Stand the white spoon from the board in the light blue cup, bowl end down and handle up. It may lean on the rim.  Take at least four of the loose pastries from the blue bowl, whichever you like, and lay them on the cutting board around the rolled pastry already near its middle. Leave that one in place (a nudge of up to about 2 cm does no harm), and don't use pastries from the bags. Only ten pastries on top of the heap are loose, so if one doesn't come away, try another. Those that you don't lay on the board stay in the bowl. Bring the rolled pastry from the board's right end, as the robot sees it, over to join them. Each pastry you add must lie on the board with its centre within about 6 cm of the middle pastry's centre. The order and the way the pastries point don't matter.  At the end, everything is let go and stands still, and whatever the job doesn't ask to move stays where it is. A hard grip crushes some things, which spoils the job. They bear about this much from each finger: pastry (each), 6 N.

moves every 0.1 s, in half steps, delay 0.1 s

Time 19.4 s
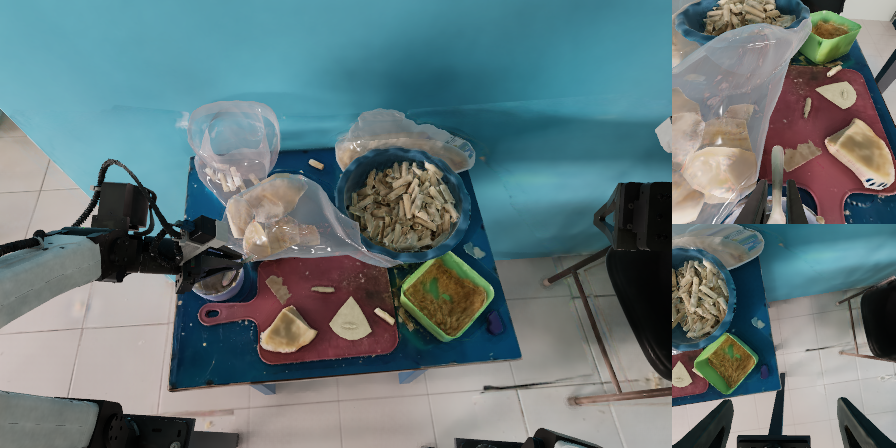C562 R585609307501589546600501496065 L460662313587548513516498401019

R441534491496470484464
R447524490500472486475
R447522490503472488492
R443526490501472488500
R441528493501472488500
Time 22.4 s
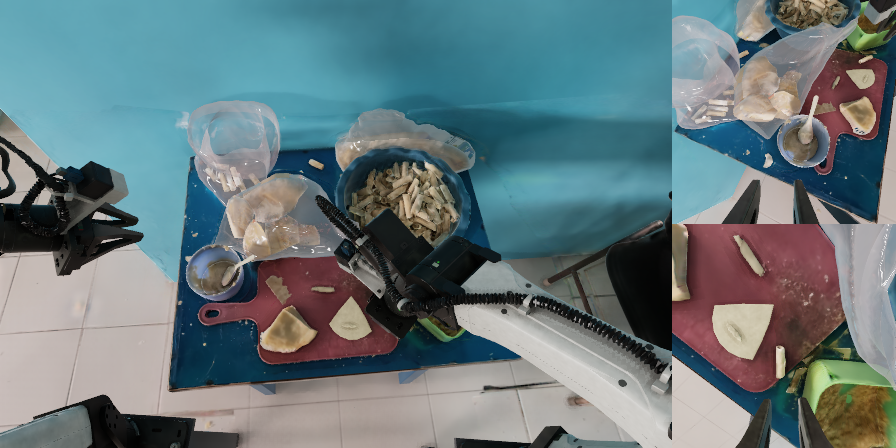C562 R521664297488597519560492580020 L430630312565568534544503410024

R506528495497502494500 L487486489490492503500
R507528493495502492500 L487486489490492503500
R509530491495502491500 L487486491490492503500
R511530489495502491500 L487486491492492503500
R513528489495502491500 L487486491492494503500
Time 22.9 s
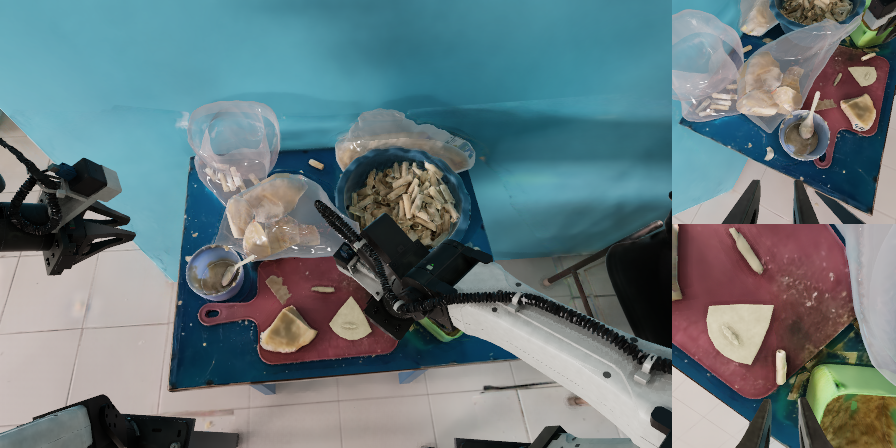C562 R521667297489598518559492580020 L428629311563570535546503411024

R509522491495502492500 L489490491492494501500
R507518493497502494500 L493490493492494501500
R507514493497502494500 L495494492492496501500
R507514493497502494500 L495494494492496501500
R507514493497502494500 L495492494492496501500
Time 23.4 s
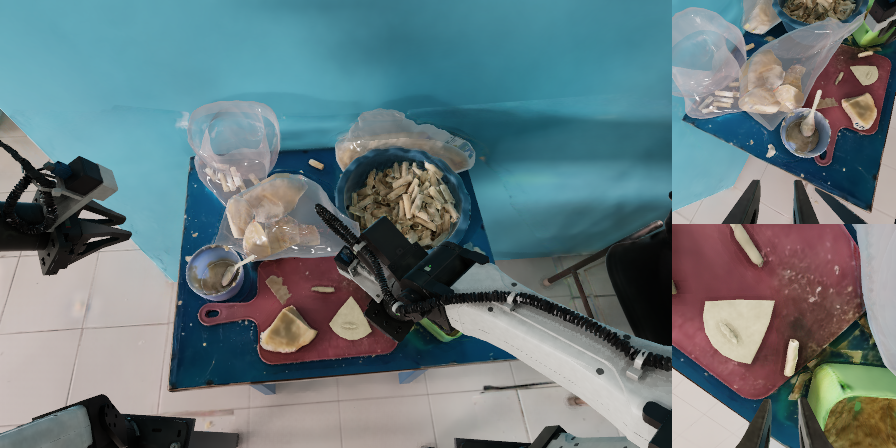C562 R521668297490598517559492580020 L427628311562570535547503412024

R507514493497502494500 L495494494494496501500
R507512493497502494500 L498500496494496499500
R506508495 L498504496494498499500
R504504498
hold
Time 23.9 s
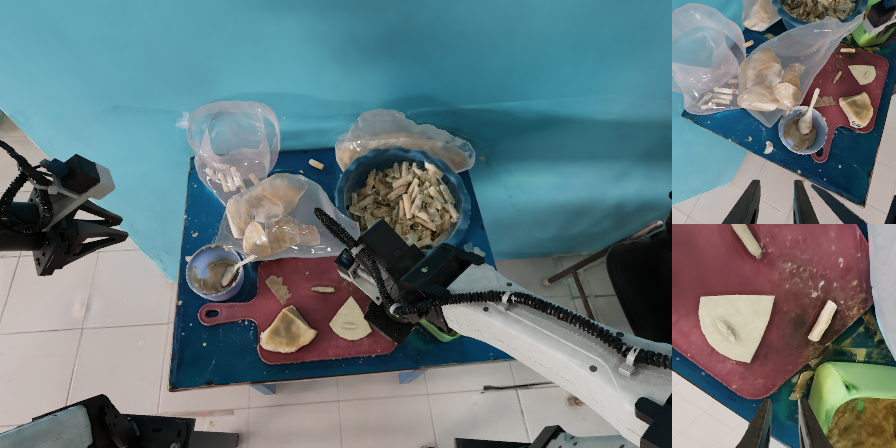C562 R522670296492598517560492580020 L427627310561571534548501412024

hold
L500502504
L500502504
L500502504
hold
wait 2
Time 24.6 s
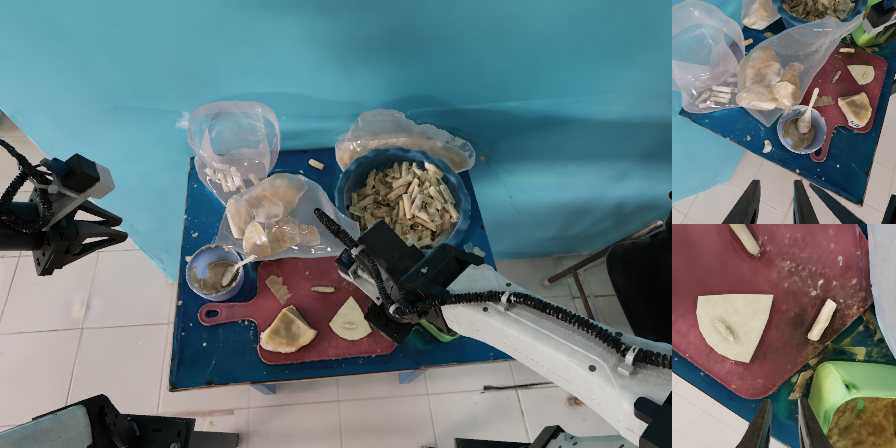C562 R522670296492598517560491580020 L427627310561572533548499413024

hold
R496500502508512503511
R492500505519526508511
R487498511528536513506
R483486524536542520500
R476472537543546525500
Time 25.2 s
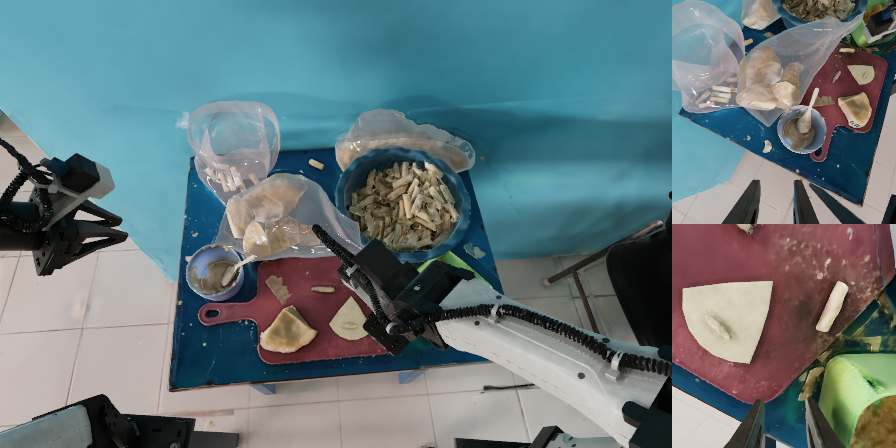C562 R523674293496598520567487573030 L427627310561572533549499413024

R473466543547546527500
R475468543547548527500
R477468543548548529500
R479468545548550529500
R479466545550550529500
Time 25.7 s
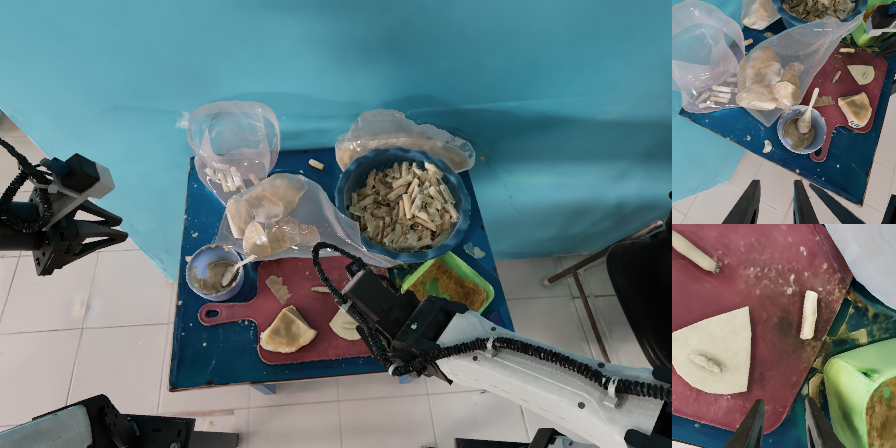C562 R521676295497591541583479552030 L427627310561572533549499413024

R479464547550550531500
R483468544548550529500
R487474544547550527500
R489482542545550525500
R494486539545550523500
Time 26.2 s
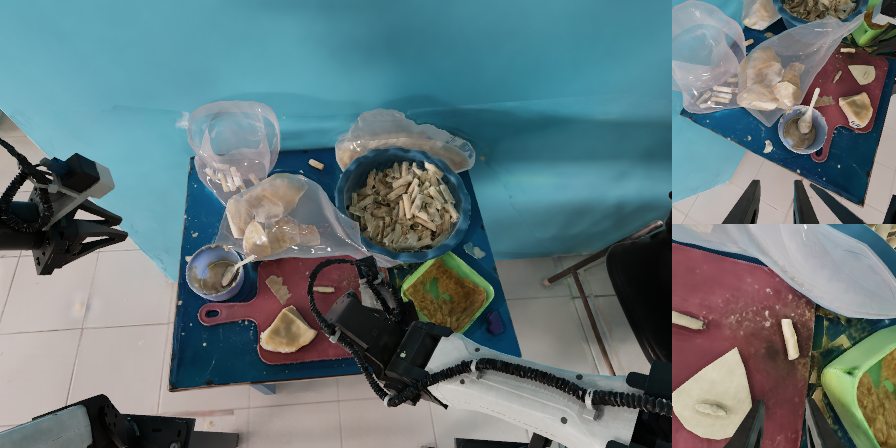C562 R519675299501579562595480523030 L427627310561572534549500413024

R496484537545550523500
R498480532536538520500
R497476527526526517500
R497472525520516514500
R494476519515510510500
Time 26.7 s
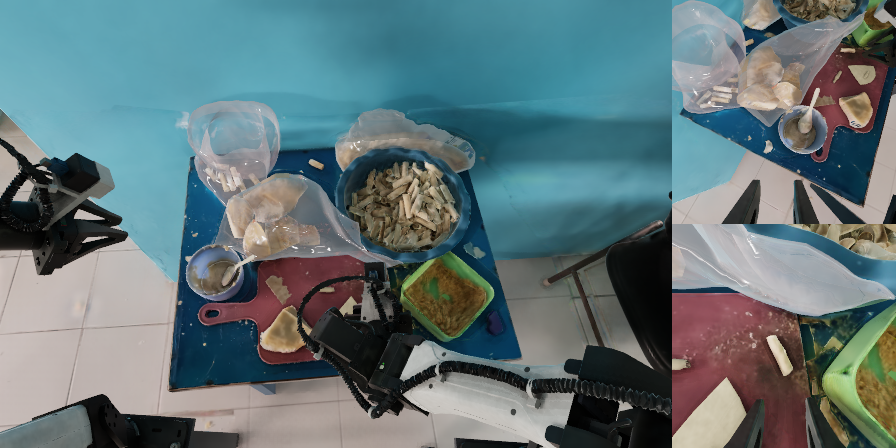C562 R519676302510568572599485500030 L426627310561572534549500413024

R494478517513506507500
R496480515511506507500
R495484513509504505500
R495486511506502503500
R495490507
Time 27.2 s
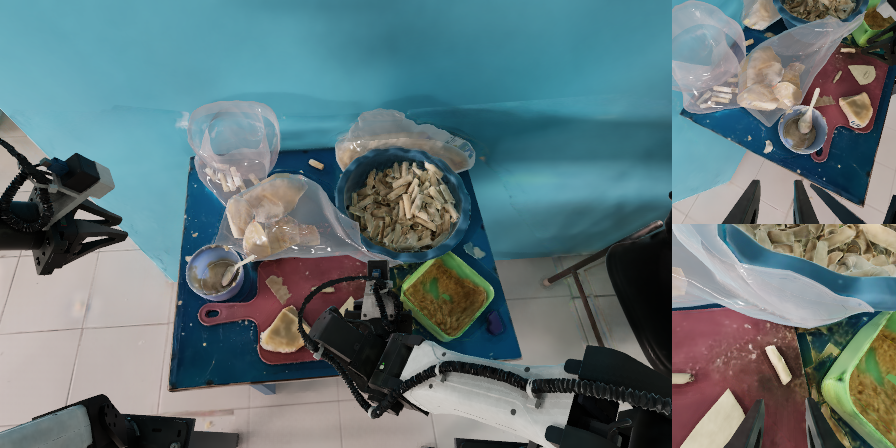C562 R519674304511565575599487497030 L426627310561572534549500413024

R496492504
R496494504
R496494502
R496494502
R496494502
R496496502
R498496500
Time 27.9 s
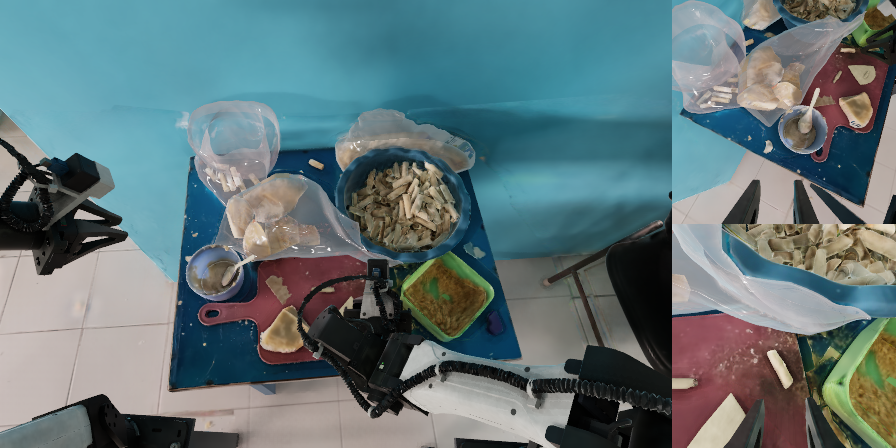C562 R518673305511564576599488496030 L426627310561572534549500413024

hold
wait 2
R491504511501498506500
R482508522503496512500
R483514526503496510500
R493526523500496504500
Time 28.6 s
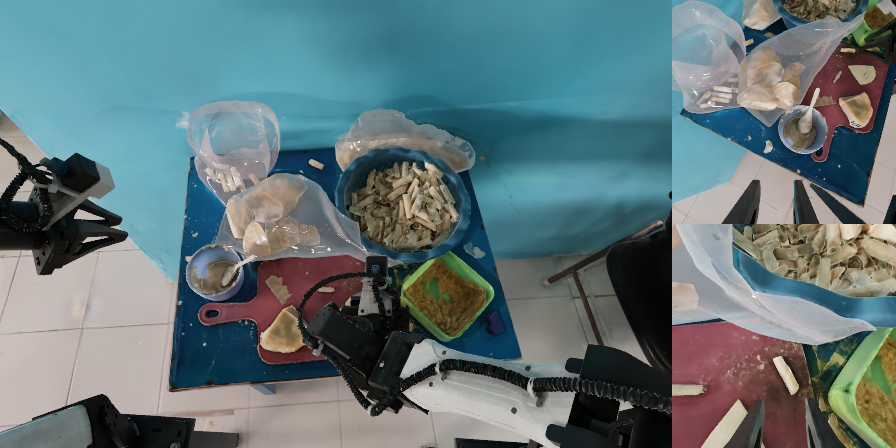C562 R517672307508562578600492496030 L426627310561572534549500413024

R500540516496496498500
R505548511493496495500
R507544505491496495500
R508544503491496495500
R510544501491494495500
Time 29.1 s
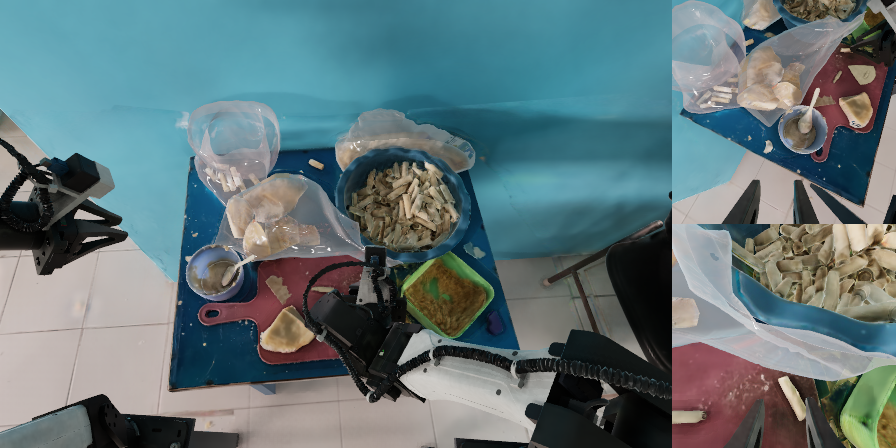C562 R516674311508561579600494495030 L426627310561572534549500413024

R510544499491496493500
R512544497491496493500
R513546494489496493500
R513544494489496493500
R515544494489496493500
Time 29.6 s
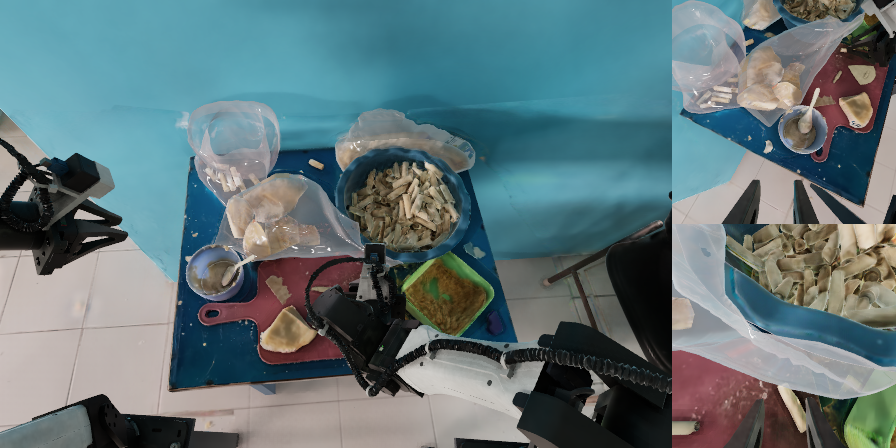C562 R516675313508561579600493495030 L426627310561572534549500413024

R513544492489496493500
R515544490491496493500
R513542489491496493500
R513540489491496493500
R513538489491496493500
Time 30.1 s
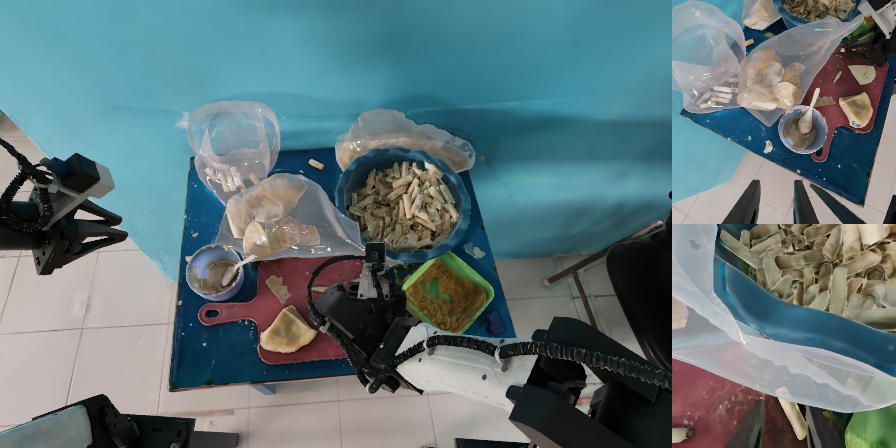C562 R517677314508561579600492496030 L426627310561572534549500413024

R513536489491498493500
R515536486491498493500
R513532489491498495500
R507520493494498497500
R500506498
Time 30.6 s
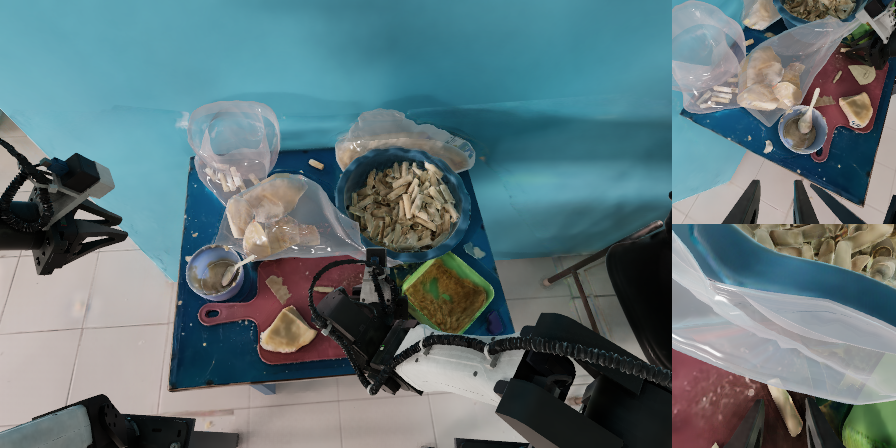C562 R518681312510564577599489497030 L426627310561572534549500413024

hold
hold
hold
R498500500500500502487
R498500500500500502487
R500500500500500500493
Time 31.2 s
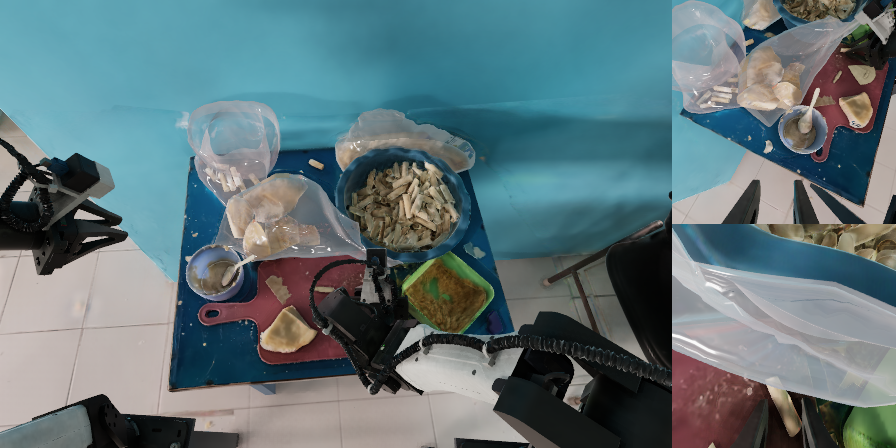C562 R518681312509564576599489497021 L426627310561572534549500413024

hold
hold
hold
R500500500500500500491
R500500500500500500491
hold
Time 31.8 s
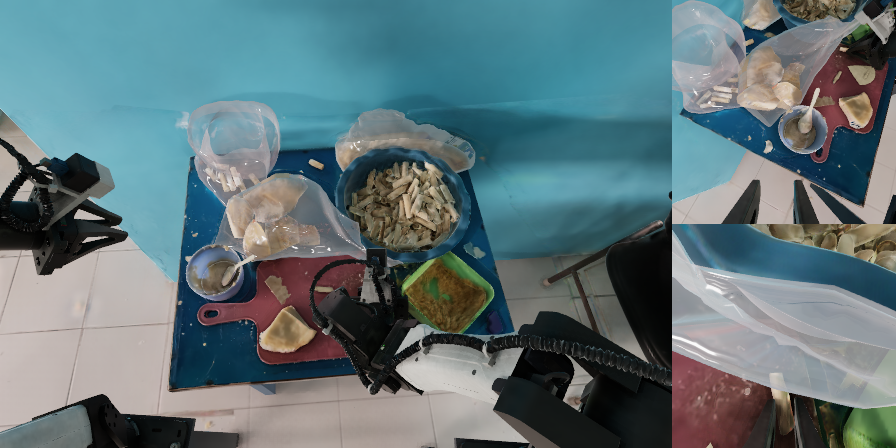C562 R518681312509564576599489497012 L426627310561572534549500413024

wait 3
R500492498
R500486498
R496470496
R489456493
R481450488
R472448487
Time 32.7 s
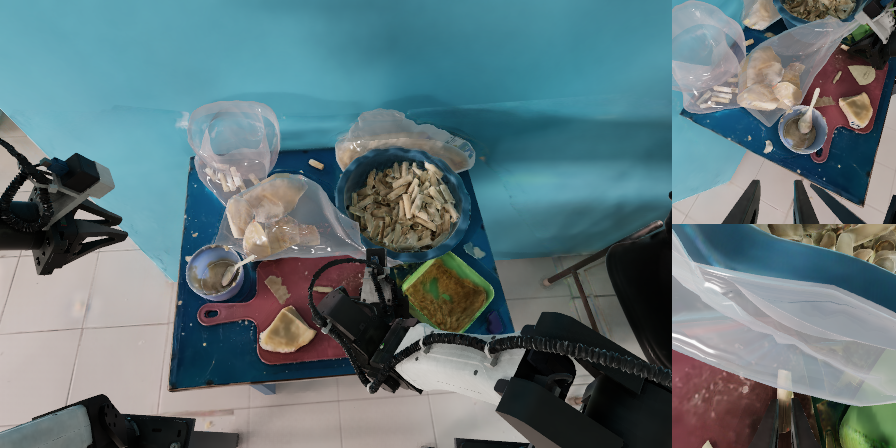C562 R519681312510565575599487498009 L426627310561572534549500413024

R470452485
R478458486504504504500
R489462493504506504500
R489462495506506503500
R490462497506506503500
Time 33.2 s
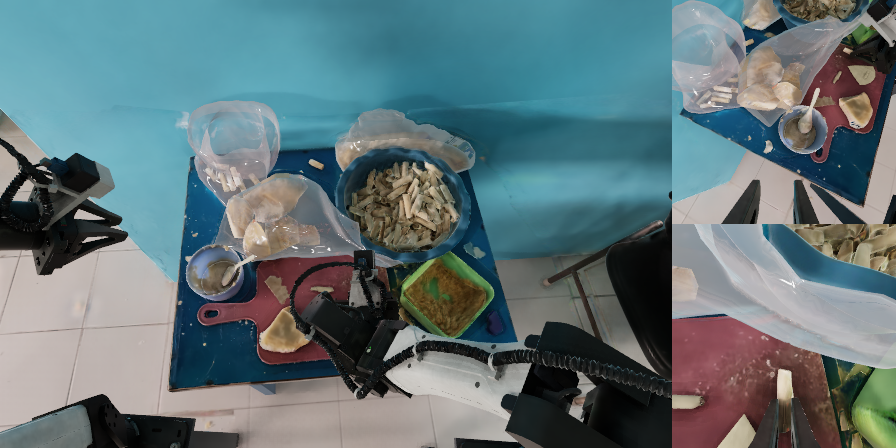C562 R514678309509567574599487500009 L426627310561572534549500413024

R483460496508504503500
R483458496508504503500
R488462497508506503500
R494464501508506501500
R498468502508506501500
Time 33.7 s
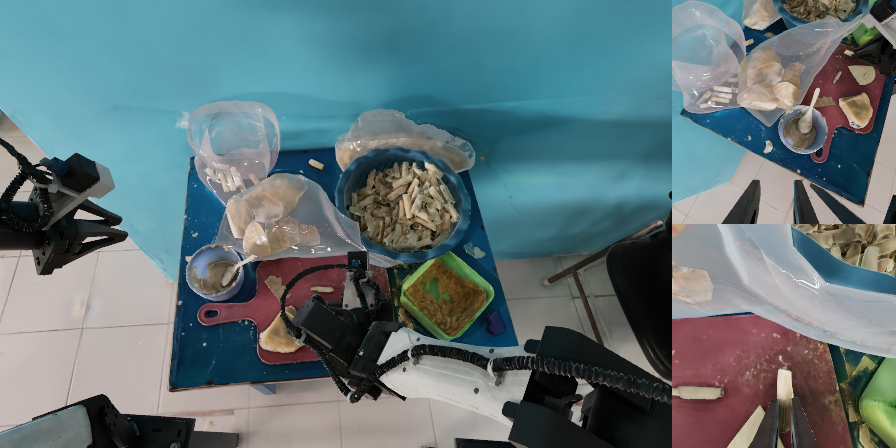C562 R511676308507567574599489500009 L426627310561572534549500413024

R500470502508506501500
R500470502508506501500
R498470504508506501500
R498472504508504501500
R500476504506502501500
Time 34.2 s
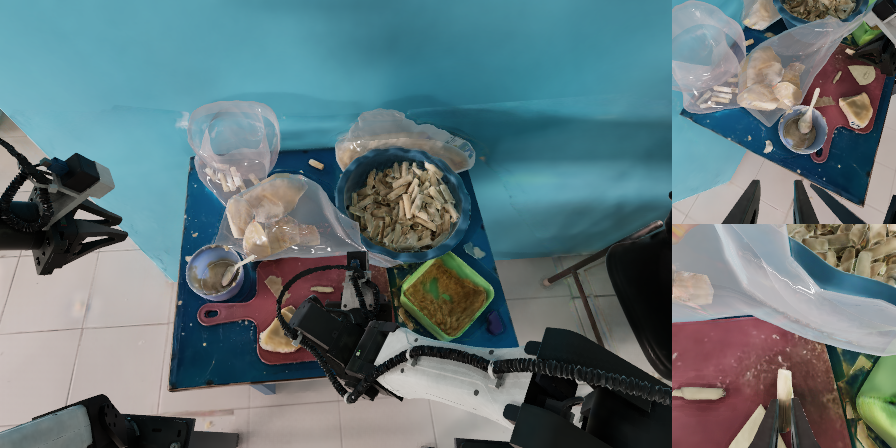C562 R511675308509566575599488498009 L426627310561572534549500413024

R502484502
R500490500
hold
hold
hold
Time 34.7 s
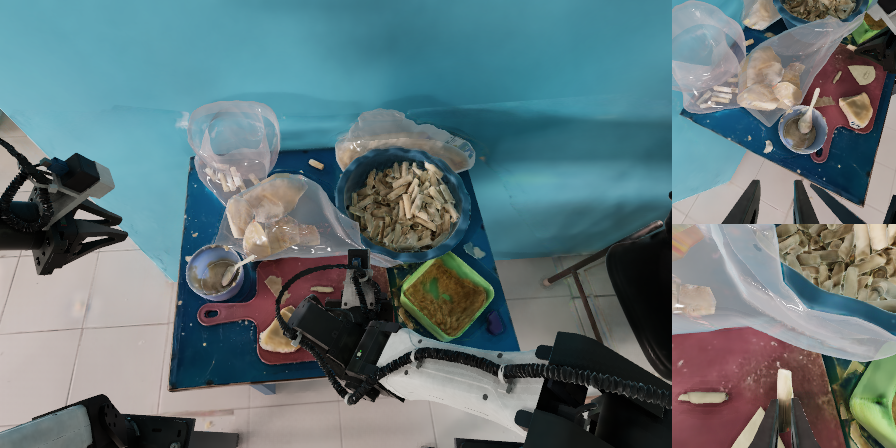C562 R511672308510564576599489497009 L426627310561572534549500413024

hold
R485504508499486506500
R470506517497470512500
R453504525500458518500
R443504531501452524500
R448502524502460520500
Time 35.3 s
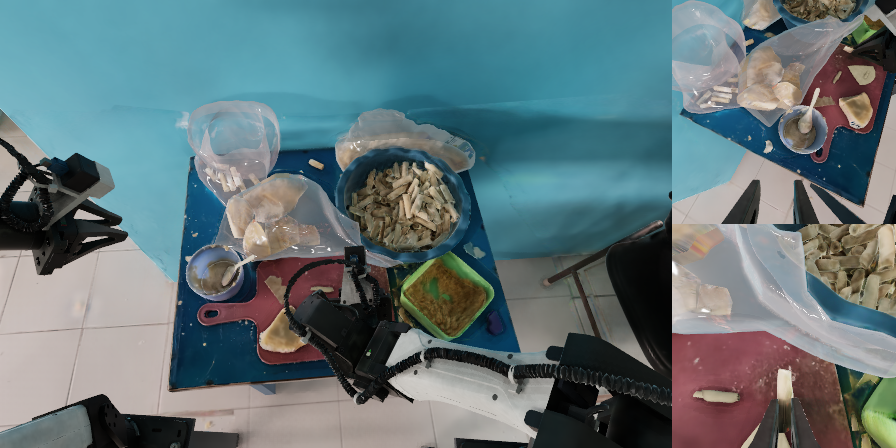C562 R508672310499564576599493507009 L426627310561572534549500413024

R458510519502470516500
R469520514503480512500
R481526510501486508500
R492540505498490502500
R498550500496492498500
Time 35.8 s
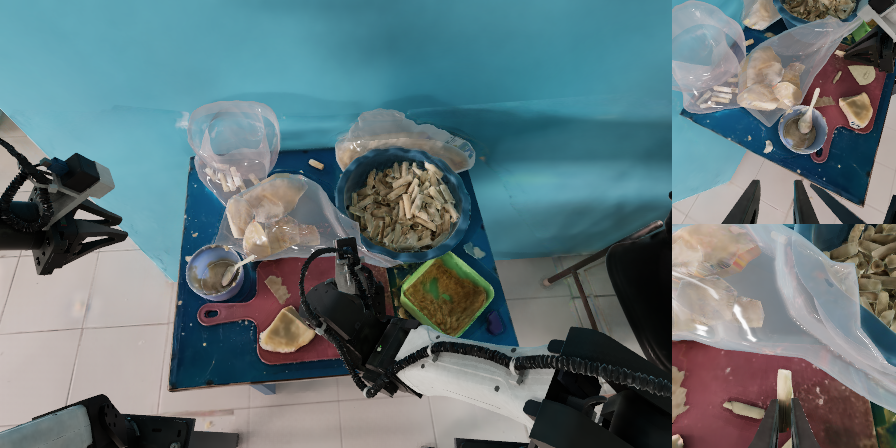C562 R503671313485562577598500519009 L426627310561572534549500413024

R504556498494492497500
R504550498494492497500
R504546498494494497500
R504546498494494497500
R504544498494494497500
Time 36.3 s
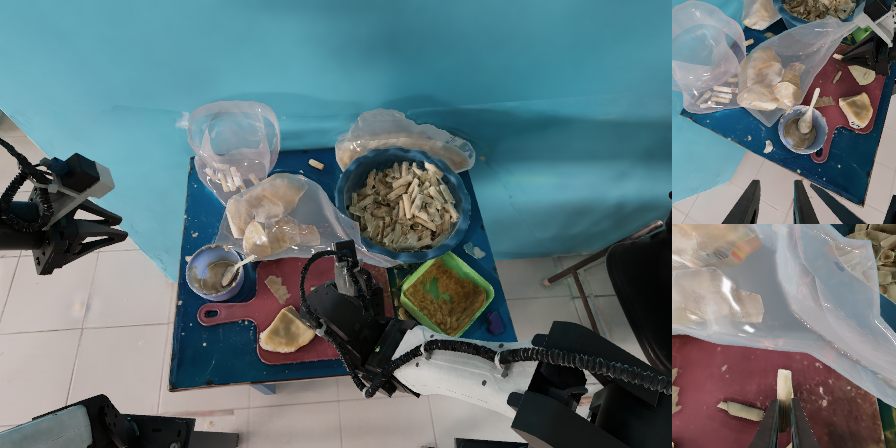C562 R503674313485562577598499519009 L426627310561572534549500413024

R506546497494494497500
R506546495494494497500
R508544495494494497500
R508542495494494497500
R506538497496494498500
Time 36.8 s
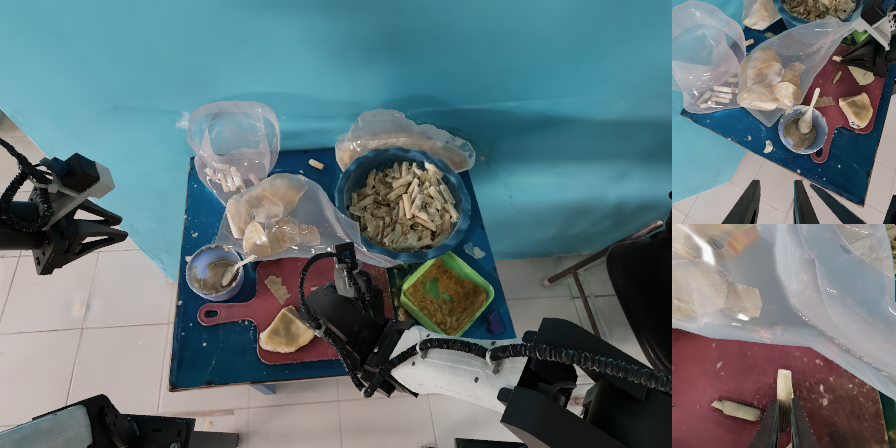C562 R503676312486563576598498519009 L426627310561572534549500413024

R504536498496494498500
R504536498496494498500
R504536498494494497500
R504530498494494499500
R500514500
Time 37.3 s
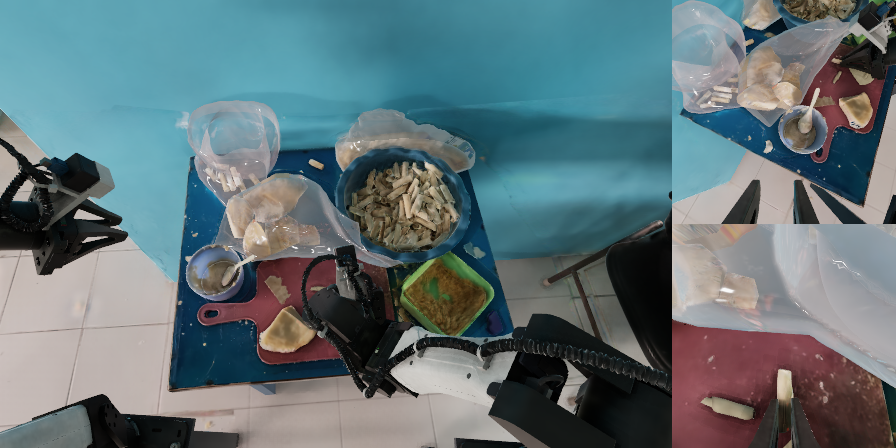C562 R504680312486565575598497520009 L426627310561572534549500413024

R496502500
R494500501
hold
hold
hold
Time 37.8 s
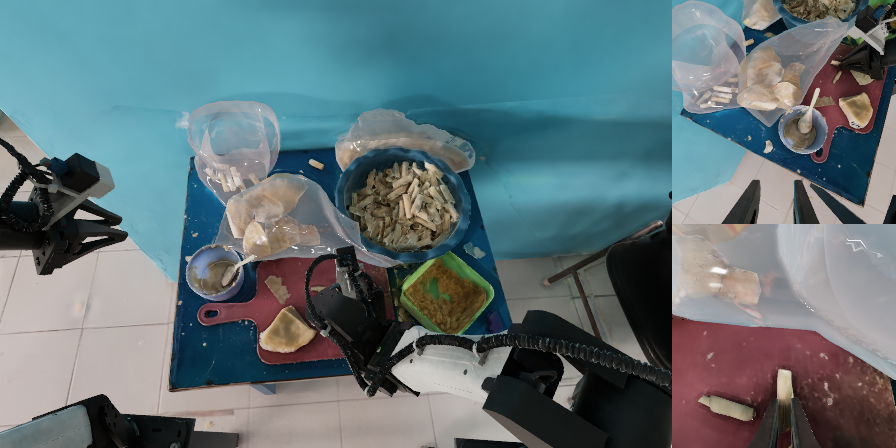C562 R503681312484565574597499522009 L426627310561572534549500413024

hold
hold
R502500500500502498509
R502500500500502498509
R502500500500502498505
hold
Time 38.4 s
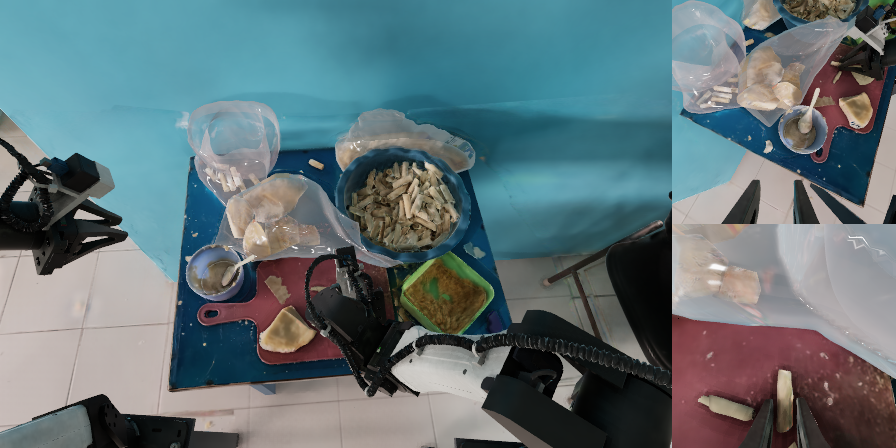C562 R503681312484565574597499522017 L426627310561572534549500413024

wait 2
R502488500
R502478502
R502444496500508500500
R503412492500514500500
R509372487496528502500
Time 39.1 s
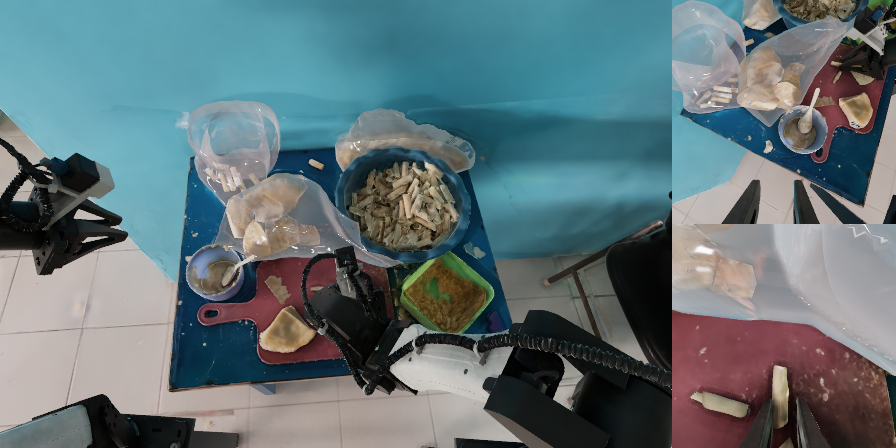C562 R504680312487567573598496521017 L426627310561572534549500413024

R514350482492538503500
R536352496488546499500
R563368509483552492500
R593414520476552487500
R610448530472550485500
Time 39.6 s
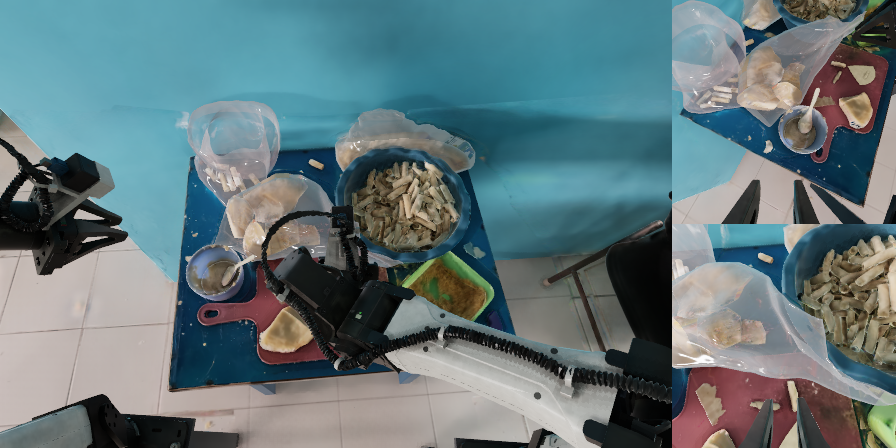C562 R502652315498569572600502501017 L426627310561572534549500413024

R605484522472540483500
R593510522474532485500
R581520523479526488500
R576518534483526492500
R558508530487520495500
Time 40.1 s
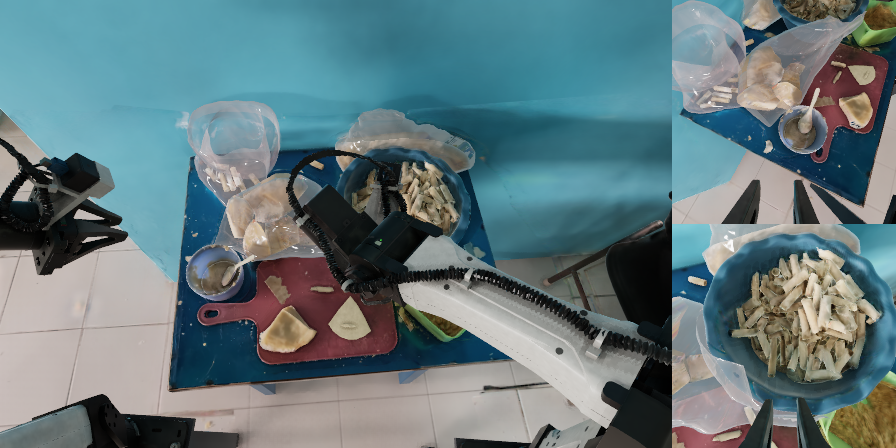C562 R519648324521576562597494476017 L426627310561572534549500413024

R538506534494518503500
R522506534497516506500
R516508538499516508500
R514506537501516510500
R509502527501512508500
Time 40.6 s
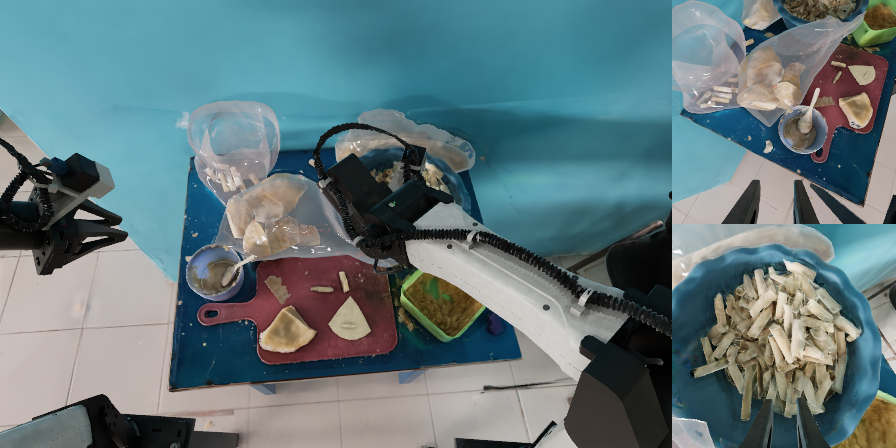C562 R527651332528578556593492464017 L426627310561572534549500413024

R506502517501508506500
R506504513499504506500
R509508509498504504500
R509510507498502502500
R509514505496500500500
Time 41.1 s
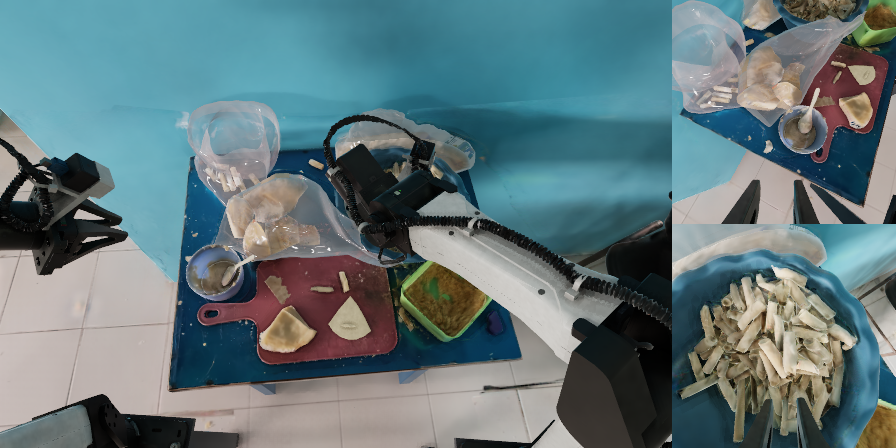C562 R530652335530578555591492460017 L426627310561572534549500413024

R509518505
R510518503
R506516501
R504516498
R502514498
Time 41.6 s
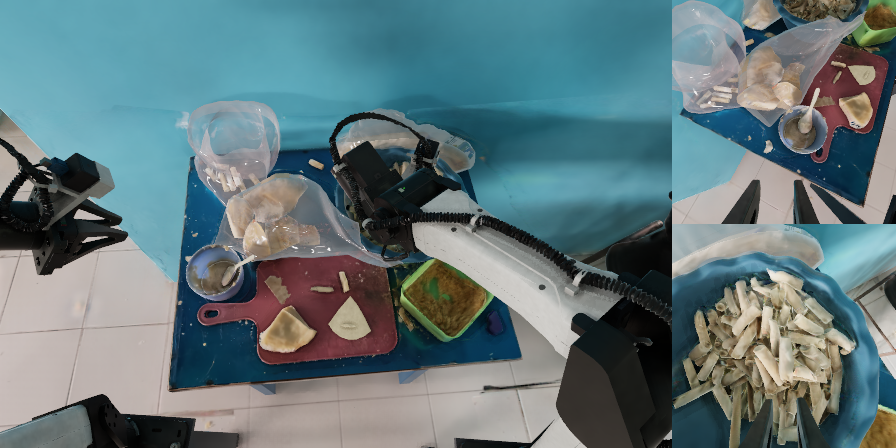C562 R531653336531578554591492459017 L426627310561572534549500413024

R502514496
R502512496
R502510496
R502504500
hold
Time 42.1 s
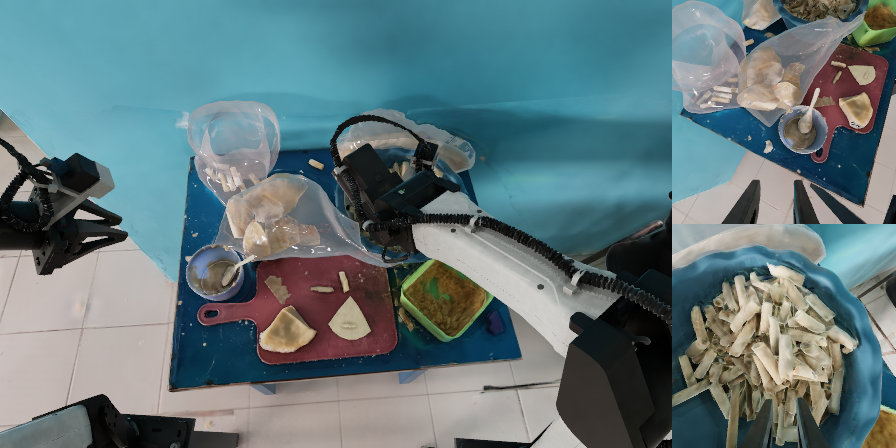C562 R532654335530579553591492460017 L426627310561572534549500413024

hold
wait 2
R499506508
R500512516504502502500
R500512516
R502514516
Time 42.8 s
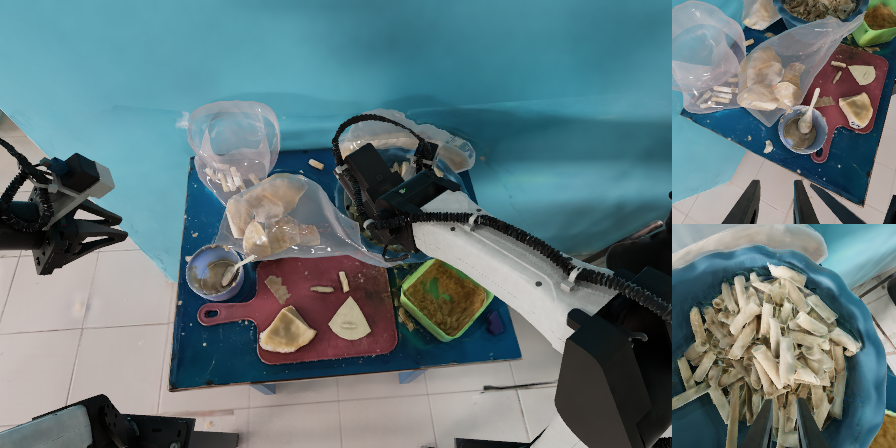C562 R532655336530579553592492460017 L426627310561572534549500413024

R504514514
R503512510
R505514508498500498500
R505512508
R505512508
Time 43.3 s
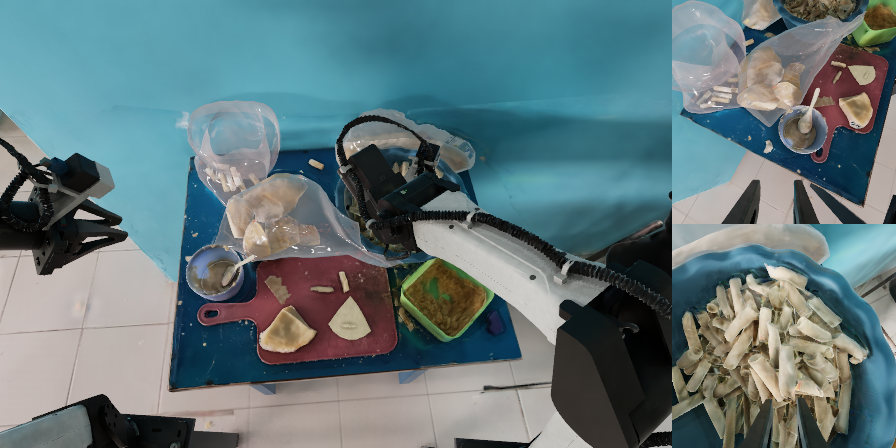C562 R533657338530579554591493460017 L426627310561572534549500413024

R503510510
R503510506
R502510504498500498500
R502508502
R500506502
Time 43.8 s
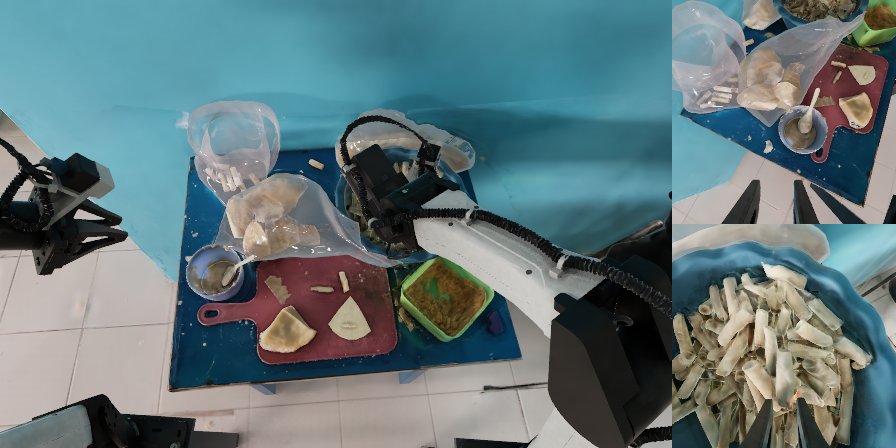C562 R534660339531579553591491460017 L426627310561572534549500413024

hold
hold
hold
hold
R500496502
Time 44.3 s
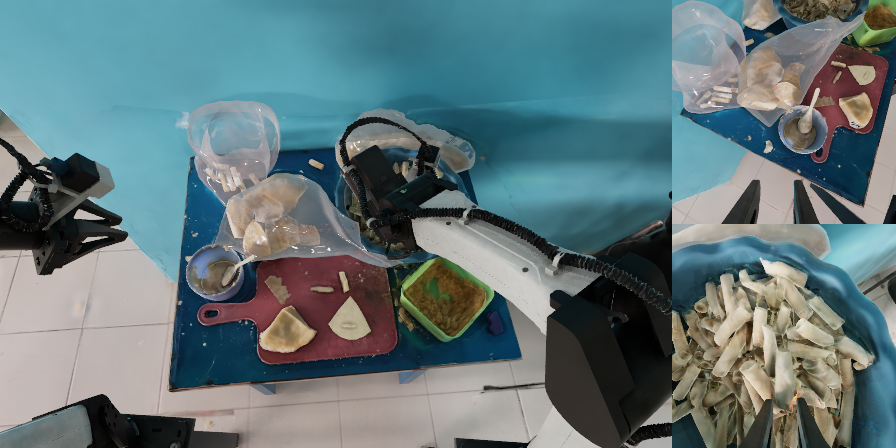C562 R534660339531579552591491460017 L426627310561572534549500413024

R500496502
R500496502
R498496502
R498496502
R498496502502500500492
R498496502502500500492
R500496500
R500496500
R500496500
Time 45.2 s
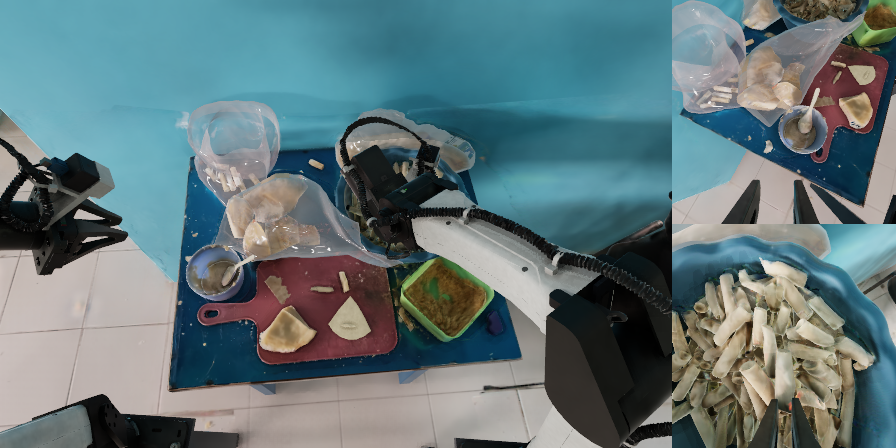C562 R534661339531579552591491460010 L426627310561572534549500413024

R500496502
R496488496
R493480491
R492460487
R494444483
R487438473496492502500
R482438466494484505500
R475448457489474507500
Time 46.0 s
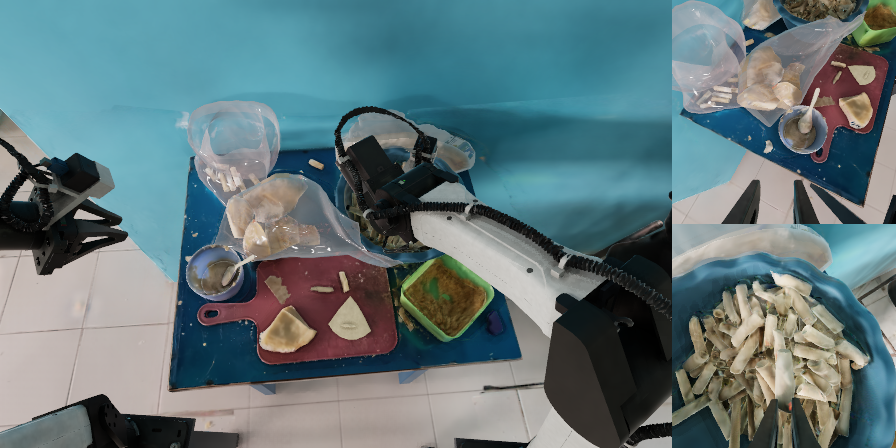C562 R532655339530579553592491461010 L426627310561572534549500413024

R465454454485466512500
R468462463489472511500
R468468465489472511500
R470472465489472511500
R468470465491472511500
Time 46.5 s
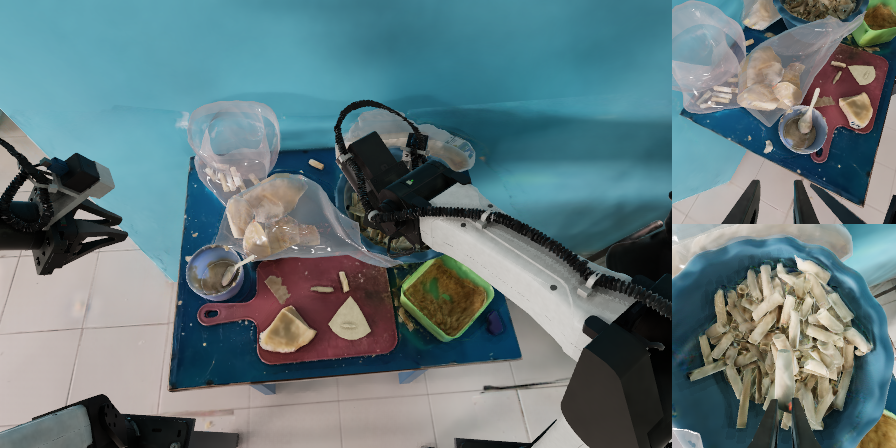C562 R528652335520584550597492475010 L426627310561572534549500413024

R472468469493476511500
R475470471493478511500
R477472470493480509500
R477470470493480511500
R475466473495480511500
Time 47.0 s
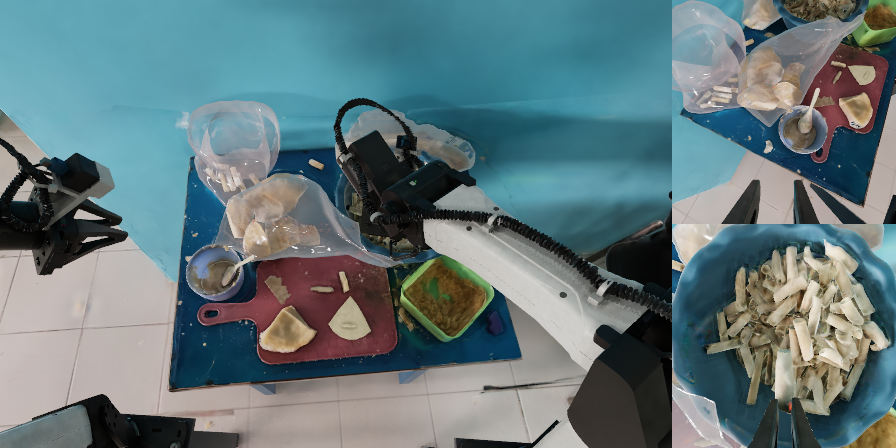C562 R524652332512587547599494487010 L426627310561572534549500413024

R479466474497482510500
R481466478499486510500
R486468481501490508500
R490470483501494508500
R490470483501494508500
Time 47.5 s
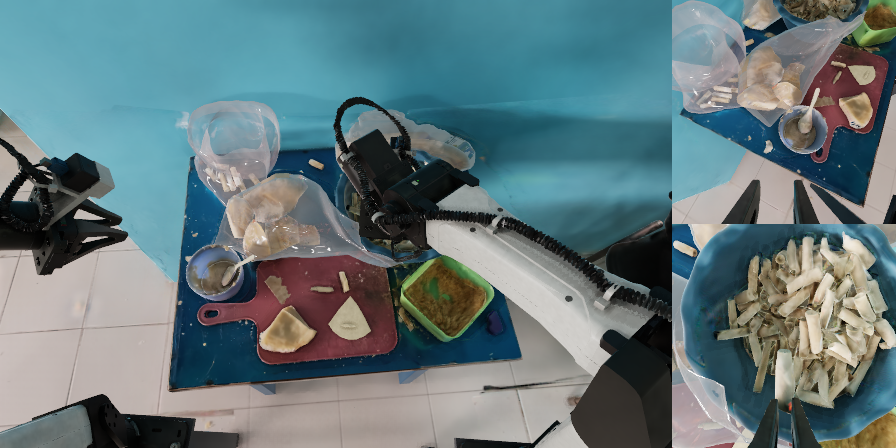C562 R523651330507589545600495493010 L426627310561572534549500413024

R490470485503496508500
R492474487503496506500
R495484492
R500498496
R500504498
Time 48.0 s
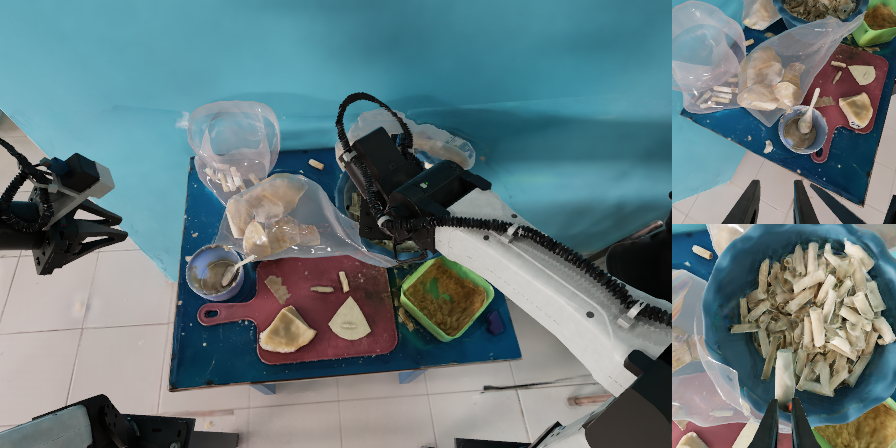C562 R521647328503589546600499496010 L426627310561572534549500413024

R500504500
R500504500
R500504502
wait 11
R504502483499506492500
R506502467500512484500
R488502447504520483500
R471500439507526487500
R481500456507526491500
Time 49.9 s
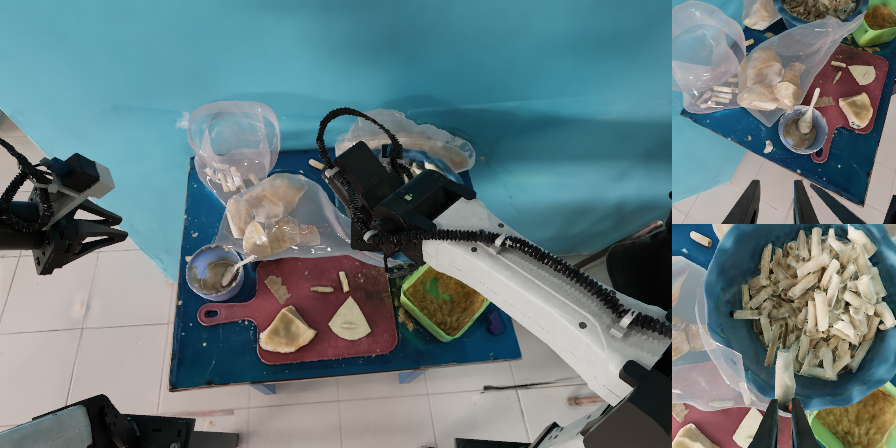C562 R518647323508588546600494495010 L426627310561572534549500413024

R475510471510530497500
R467522478510534499500
R455530477512536499500
R443542478512534503500
R448550488513536505500
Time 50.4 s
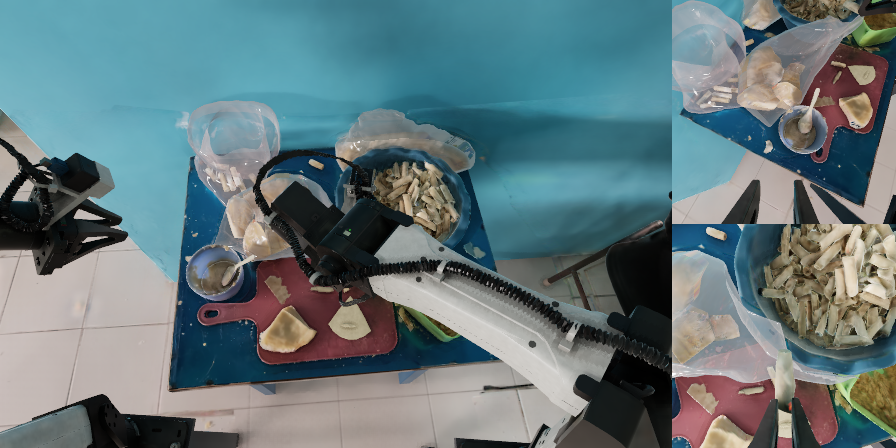C562 R505649315511586550599496484010 L426627310561572534549500413024

R454556499511536507500
R466544506511532505500
R469550510511528505500
R471560513511526507500
R476560515509522505500
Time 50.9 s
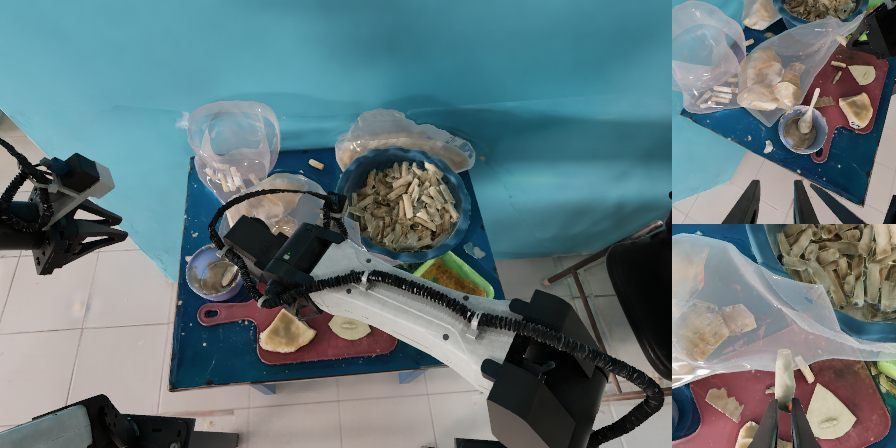C562 R496659313516585550595500470010 L426627310561572534549500413024

R486562518508516501500
R496558521508512501500
R501550524508510501500
R509552523508508499500
R522558518503508494500
